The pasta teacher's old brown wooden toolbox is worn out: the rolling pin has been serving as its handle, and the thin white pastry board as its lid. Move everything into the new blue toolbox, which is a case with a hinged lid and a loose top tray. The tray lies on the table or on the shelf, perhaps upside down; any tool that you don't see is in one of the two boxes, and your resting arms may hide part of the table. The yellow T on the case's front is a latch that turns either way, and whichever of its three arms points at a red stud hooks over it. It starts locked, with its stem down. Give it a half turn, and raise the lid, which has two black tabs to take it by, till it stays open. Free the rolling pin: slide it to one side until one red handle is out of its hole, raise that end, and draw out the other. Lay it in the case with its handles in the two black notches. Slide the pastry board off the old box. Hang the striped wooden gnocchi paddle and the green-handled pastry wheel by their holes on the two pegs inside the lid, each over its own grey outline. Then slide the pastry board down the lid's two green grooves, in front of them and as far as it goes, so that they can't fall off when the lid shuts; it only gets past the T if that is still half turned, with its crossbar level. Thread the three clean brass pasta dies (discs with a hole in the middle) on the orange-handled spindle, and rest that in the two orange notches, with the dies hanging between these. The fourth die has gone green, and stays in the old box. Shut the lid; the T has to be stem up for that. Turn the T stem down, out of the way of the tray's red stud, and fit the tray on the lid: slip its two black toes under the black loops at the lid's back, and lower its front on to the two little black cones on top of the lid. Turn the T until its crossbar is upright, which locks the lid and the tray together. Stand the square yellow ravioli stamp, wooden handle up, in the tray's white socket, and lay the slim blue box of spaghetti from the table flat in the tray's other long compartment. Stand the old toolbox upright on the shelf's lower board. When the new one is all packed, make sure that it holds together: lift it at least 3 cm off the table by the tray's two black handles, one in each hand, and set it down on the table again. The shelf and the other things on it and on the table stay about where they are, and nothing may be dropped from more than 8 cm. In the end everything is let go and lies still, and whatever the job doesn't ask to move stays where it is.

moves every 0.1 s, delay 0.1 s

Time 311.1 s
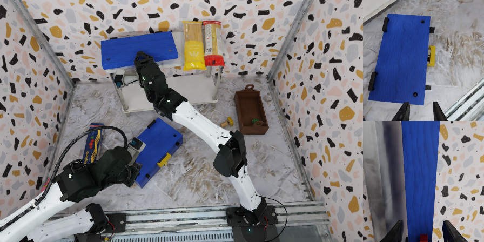C557 R463635409465500594500400500049 L463679321536576554584499445029

hold
hold
hold
hold
R501500500501501500460
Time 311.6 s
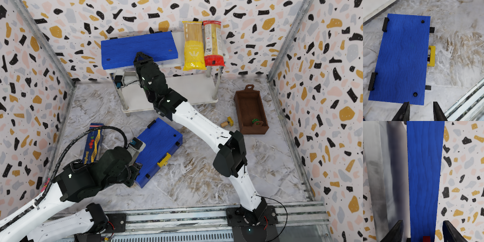C557 R462635409465500594500400500049 L463679321536576554584499445029

R501500500501501500460
R501500500501501500468
R501500500501500500477
R500501500501500500477
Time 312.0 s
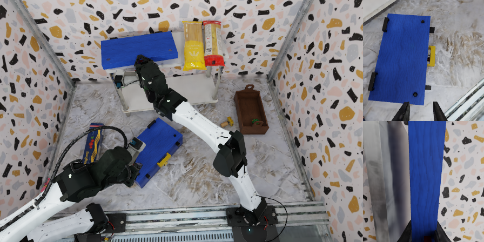C557 R462635409465500594500400500023 L463679321536576554584499445029

R500502500500500500477
R501499500
R501496500499501499490
R501492498
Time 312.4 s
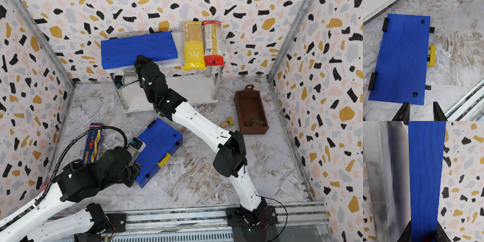C557 R462635409465499594500400499023 L463679321536576554584499445029

R501487496498501498490
R500482492
R500477488
R501471486501500501490
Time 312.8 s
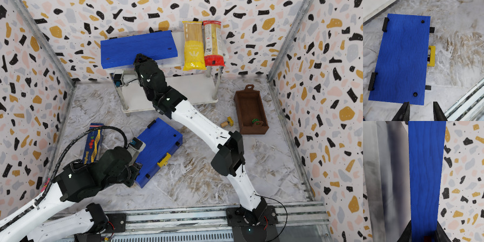C557 R462634409465503594498400502023 L463679321536576554584499445029

R499464484503500504490
R498469486504500504490
R499476489504500504490
R500485492502500503490
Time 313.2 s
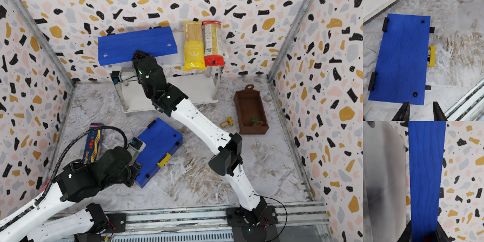C557 R462628407465502593498400501023 L463679321536576554584499445029

R502487494502501502490
R502486494502501502490
R502485494503501503490
R502484494503500503490
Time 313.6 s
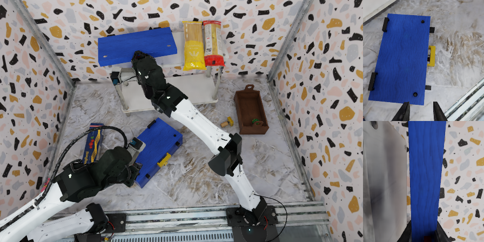C557 R462629407465503594497400502023 L463679321536576554584499445029

R501485495503500503490
R502485496503500503490
R503486497503500503490
R502490498502500502490
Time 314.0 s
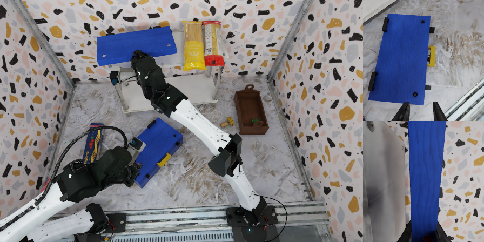C557 R461627406465501594498400501023 L463679321536576554584499445029

R502494499
R502495499
R502495498
R502495499
R502496499
R501496499
R501496499
R501496499
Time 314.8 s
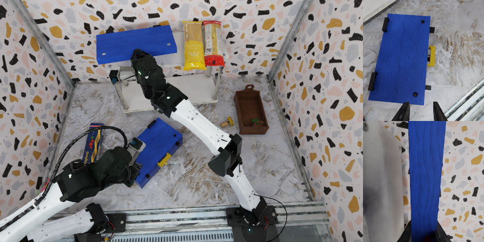C557 R461626406465500594500400500023 L463679321536576554584499445029

R501498499
hold
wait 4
R502499490500501501490
R503495481501502502490 L499499500
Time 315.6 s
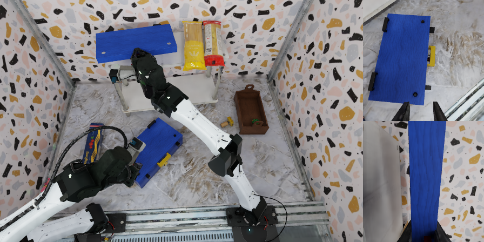C557 R462625405465500594500400500023 L463679321536576554584499445029

R501494468500502502490
R499489460500502503490
R497490455496501506490
R498494456492501508490
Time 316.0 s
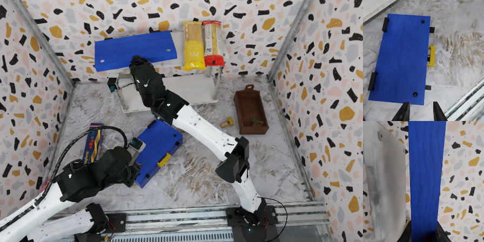C557 R461625395465502594498400501023 L463679321536576554584499445029

R499495460487502513490
R500499463482502516490
R502501467480502519490
R504501469479502521490
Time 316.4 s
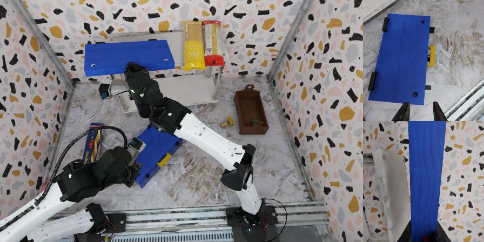C557 R460618381462505592512401511023 L463680321536576554584499445029

R506511474478502520490
R508515476478503520490
R509522479479503520490
R512520479479504521490
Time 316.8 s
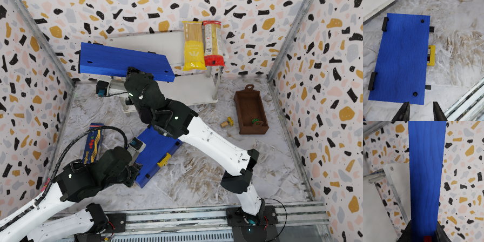C557 R462616371460514590533410528023 L463680321536577553583500445029

R515518481481504523490
R516517483482504525490
R515523485482504525490
R511523487482503526490
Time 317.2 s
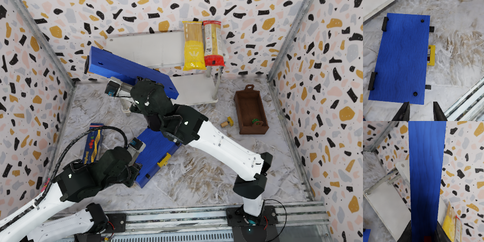C557 R469621365459523588552427543023 L463680321536577553583500445029

R508523489483503528490
R508524490484503528490
R509524492484503529490
R509522494485503530490
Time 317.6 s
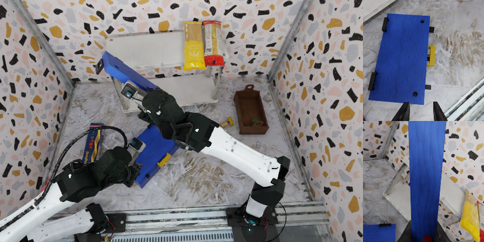C557 R474627361457528586566445551023 L463679321536577553583500445029

R507520495485503530490
R508520497485504530490
R507521498485505530490
R507523498485504529490
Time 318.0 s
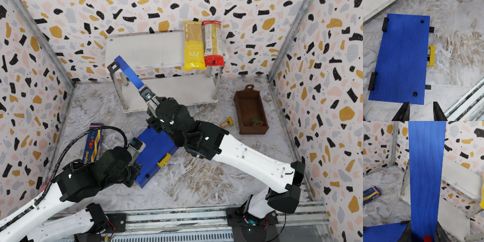C557 R479635357452529583580475555023 L463679321536577553583500445029

R507524498485504529490
R508524498485505528490
R508523497486505528490 L500500499
R507523497486504529490 L500501499499501500500
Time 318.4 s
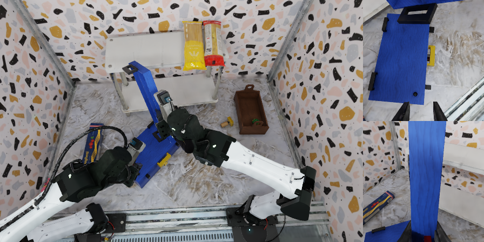C557 R483642355449529581584500554023 L463679321536577553583500445029

R506524498486504528490 L501499500498502501500
R505523498486504528490 L502498502497503502500
R503521498487504527490 L502497505496503503500
R502520497487504525490 L503498506496503504500
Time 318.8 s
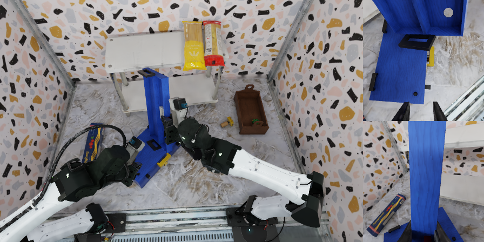C557 R488650353445528579583527548023 L463677321537576553583499444029

R501518498488503523490 L503501506495503506500
R500516499489503522490 L503501504495504506500
R500516498490503521490 L502499504493504506500
R499516498490503521490 L501498504492505506500
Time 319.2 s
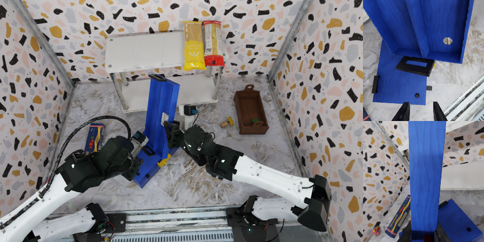C557 R489655351442525577577549542023 L464677324534581548582500443029

R498516497491502521490 L502494509489506507500
R496516496491502522490 L503494511486507508500
R494516496491501522490 L504493514484507508500
R493516495491501522490 L504493512484508507500
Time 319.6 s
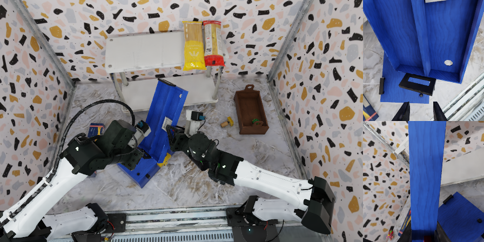C557 R491661350440522577568566534023 L465672330531586541581499441029

R491515493491500522490 L504492512484507506500
R490514492491500523490 L505490513484507505500
R489513491490501525490 L506496511486505503500
R488513490490501527490 L505502508488504503500
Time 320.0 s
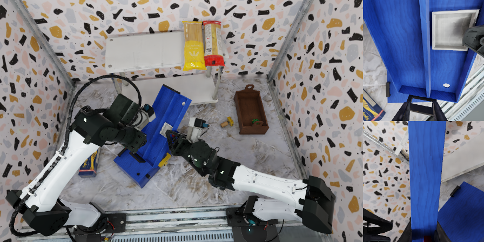C557 R489667347436516575551582526023 L467665340529591529578494438029

R485515489489501527490 L504508504489503502500
R483518490489501525490 L504506506490502502500
R484523492490501518490 L504509505492502501500
R488525495493501512490 L504511502494501501500
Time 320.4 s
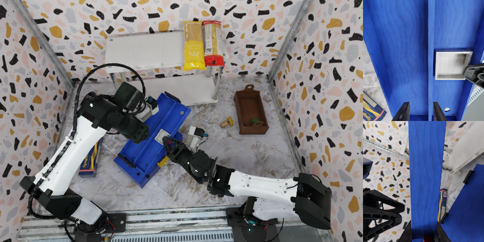C557 R486670342432509573532593518023 L468665343529593523577491437029

R491523498495501508490 L502513499495501502500
R494520501496501505490 L502512498496501502500
R495519502497501502490 L502513498495501502500
R497519502 L502514499495500502500
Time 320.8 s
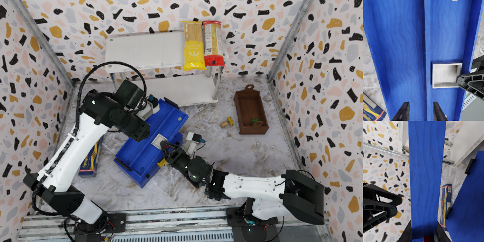C557 R484674340431506572522596514023 L469666344529593522577491437029

R497522501498501497490 L502515499495500502500
R497525501497501496490 L503516498495501502500
R497526501497501495490 L503516498495501502500
R497526502498501495490 L503516499495500502500
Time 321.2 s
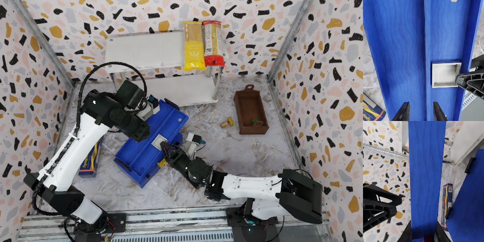C557 R484675340431505572522597514023 L469666344528594521577490437029

R497525502498501495490 L503514500496500502500
R497522501498501495490 L503514500496500501500
R498518501498501496490 L503513500496500501500
R498517501498501496490 L502513500496500501500
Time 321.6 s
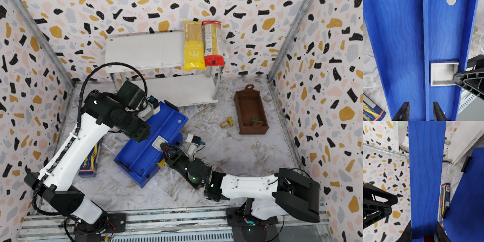C557 R484678340431506572523597513023 L469667344528594520577490437029

R498517502498501496490 L502511499496500501500
R498517502498501496490 L502512499496500501500
R498516501498501496490 L503510499496500501500
R499511500499501497490 L502507500
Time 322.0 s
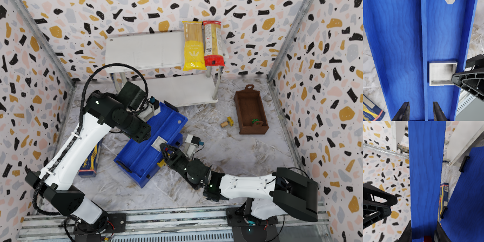C557 R483680340432508573524596513023 L469669344528594518577490437029

R500504500 L501503500
hold
hold
hold
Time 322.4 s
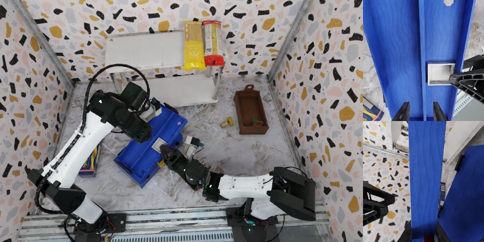C557 R483682340432509573526596512023 L470670344527595516577489437029

hold
L503504502501500499500
L507509506502499499500
L509514506502499498500
L510514506503499498500
L510513504503500498500
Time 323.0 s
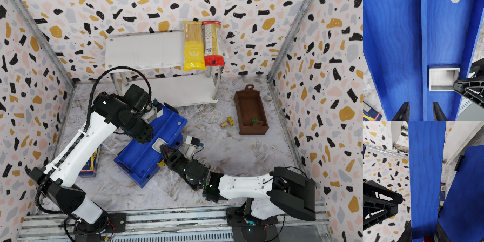C557 R483682340432509573526596512023 L470675345527595515578488438029

L509509503503500498500
L507502503504500498500
L505500502504500498500
L504500501503500498500
